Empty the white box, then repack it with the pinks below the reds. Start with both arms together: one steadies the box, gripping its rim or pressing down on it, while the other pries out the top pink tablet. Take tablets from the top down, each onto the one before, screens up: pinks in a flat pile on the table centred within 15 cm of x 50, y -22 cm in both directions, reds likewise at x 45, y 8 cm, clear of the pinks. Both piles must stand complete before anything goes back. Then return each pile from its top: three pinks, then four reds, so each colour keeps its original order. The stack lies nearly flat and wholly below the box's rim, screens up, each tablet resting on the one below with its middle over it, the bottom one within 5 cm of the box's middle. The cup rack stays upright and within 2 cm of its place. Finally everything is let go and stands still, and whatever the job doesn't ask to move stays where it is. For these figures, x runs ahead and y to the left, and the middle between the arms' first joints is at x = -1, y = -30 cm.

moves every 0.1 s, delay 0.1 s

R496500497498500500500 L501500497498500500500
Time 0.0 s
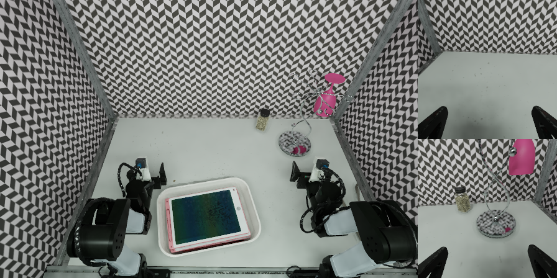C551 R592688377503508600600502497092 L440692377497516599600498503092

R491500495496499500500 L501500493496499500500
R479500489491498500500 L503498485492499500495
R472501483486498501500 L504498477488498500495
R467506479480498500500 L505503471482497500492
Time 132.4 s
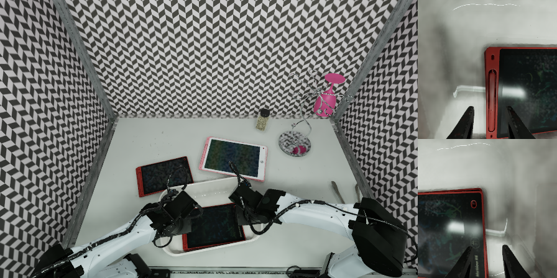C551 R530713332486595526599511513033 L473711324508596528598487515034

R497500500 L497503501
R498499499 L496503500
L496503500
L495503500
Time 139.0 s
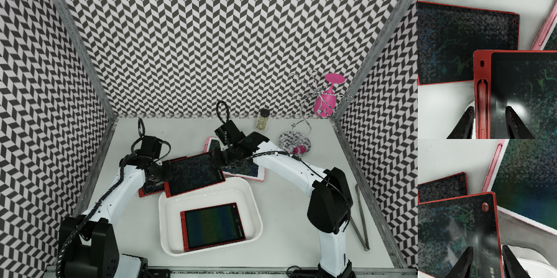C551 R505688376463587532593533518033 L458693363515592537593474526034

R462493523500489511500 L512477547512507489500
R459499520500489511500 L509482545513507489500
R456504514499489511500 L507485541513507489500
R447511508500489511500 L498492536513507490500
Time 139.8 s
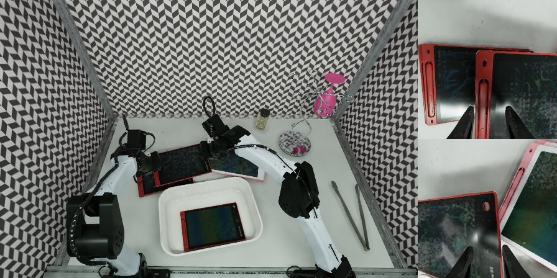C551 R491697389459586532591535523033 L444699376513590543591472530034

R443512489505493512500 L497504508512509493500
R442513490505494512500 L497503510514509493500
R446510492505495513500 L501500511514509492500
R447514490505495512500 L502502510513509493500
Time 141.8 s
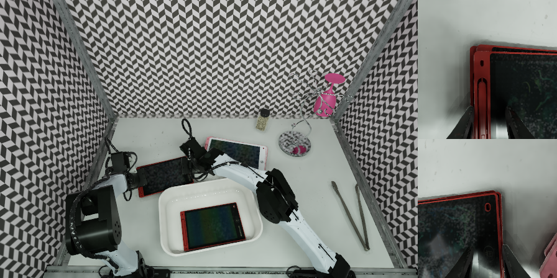C551 R473716387460582540591532525033 L427716373505587550593478529034

R467509481498491509500 L521500505502509492500
R467509481498491509500 L522500505502509492500
R467509481498491509500 L522500505502509492500
R467509481498491509500 L521500505502508492500
R467509481498491509500 L522500505502509492500
R467509481498491509500 L521500505502509492500
R467509481498491509500 L521500505502508492500
R467509481498491509500 L522500505502508492500
R467509481498491509500 L522500505502509492500
R467509481498491509500 L521500505502508492500
R467509481498491509500 L521500505502508492500
R467509481498491509500 L521500505502508492500
R467509481498491509500 L522500505502509492500
R467509481498491509500 L521500505502509492500
R467509481498491509500 L521500504502508492500
R467509481498490509500 L521500504502508492500
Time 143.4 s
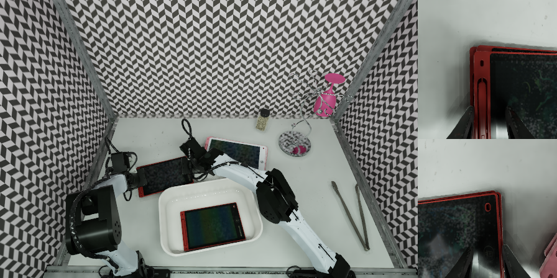C551 R473716387460582541591532525033 L427717373505586550593478529034

R467509481497490509500 L521500504502508492500
R471509483498491508500 L518500503502508493500
R475509485498492507500 L514500503502507494500
R486510490498494505500 L506500501501505496500
R497511496498496502500 L497499499500504498500
R507503499498498500500 L490493497500502499500
R518495502497499497500 L485486495499501501500
R527479502497500496500 L490472494499500502500
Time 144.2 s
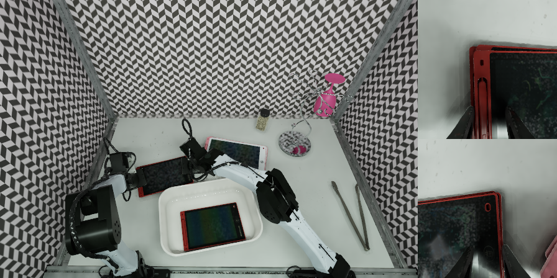C551 R473716387459582541591532525033 L426717373506586550594478527034

R532462499498499496500 L497458494499499504500
R536442497 L512442494502500504500
R537428494502498500500 L523436493502500504500
R536437486502497500500 L530447485500500503500
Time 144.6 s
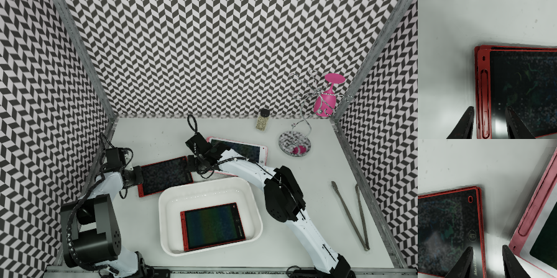C551 R483708386465585538593528523033 L427706371504587549594481527034

R535454480500497498500 L529461478497498502500
R531475478498497497500 L522475476495497501500
R529490475497498496500 L520483472495497501500
R530495471497498496500 L520485471496497501500
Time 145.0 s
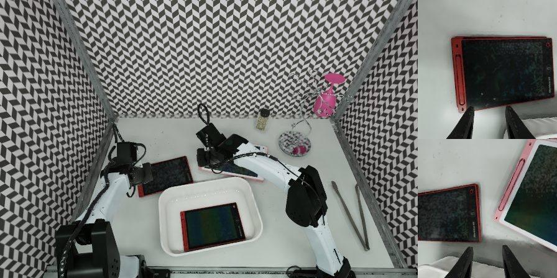C551 R492693380466586539593527523033 L438696365504588547596483523034

R530495469498499496500 L521486470497498500500
R527490469499499498500 L521491467496498500500
R525489469500500498500 L520498464495497500500
R524492466500500498500 L521502462494498500500
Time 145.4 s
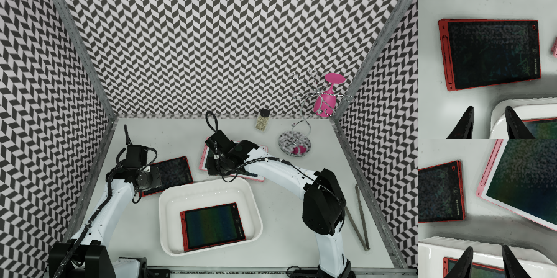C551 R503694370472590534595522522033 L447692357505589544596484521034

R515494477 L511501472496497500500
R516496477499501499500 L511499473496496501500
R518497475499501499500 L513499472496497501500
R525500467498501498500 L520500466496498501500
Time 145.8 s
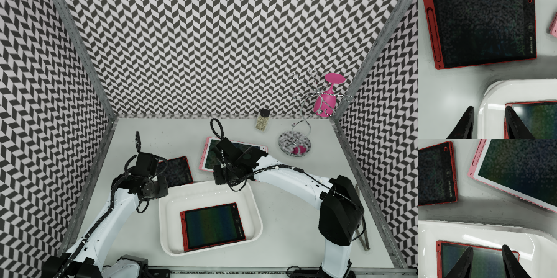C551 R509694361475591533596518522033 L454693348506592540597485520034

R517497475 L511499474497497500500
R517495476499502499500 L510500474497496501500
R519498474498502499500 L511500473496495501500
R526502465497502497500 L518501466495497501500
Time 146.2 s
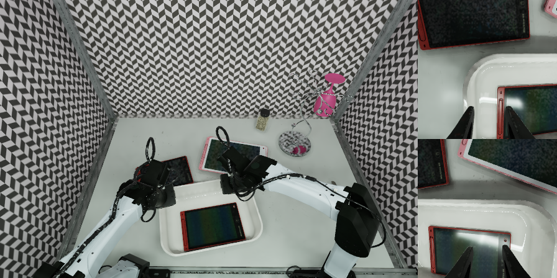C551 R516693352478592531596516521033 L461693340507593536597486518034

R520500474498502498500 L510500475497496501500
R519503475498502498500 L507504476497495501500
R520509475498502498500 L509509475497495502500
R521513474497502497500 L510509475497496502500
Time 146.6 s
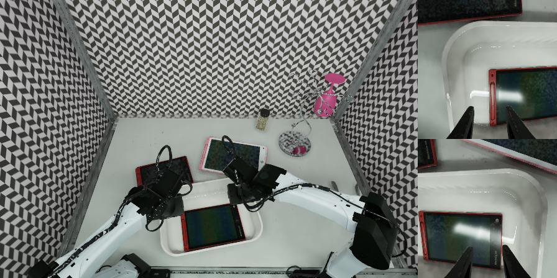C551 R522694342481594529597514520033 L468694331508594532598487515034

R516519478498502498500 L508518480498495501500
R511524485 L502523487499494501500
R508526489 L500524492500494501500
R502523496 L501519499502495499500
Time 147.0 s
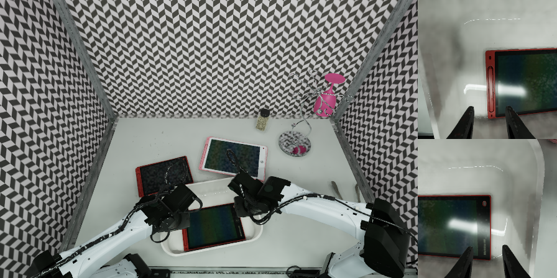C551 R529702334486596525598509519033 L472701323506596527598490515034

R496516503502501504500 L502516505503495498500
R493514505503501504500 L500515507503496499500
R494514504502501503500 L500512507503497499500
R496515503 L500509507504497499500
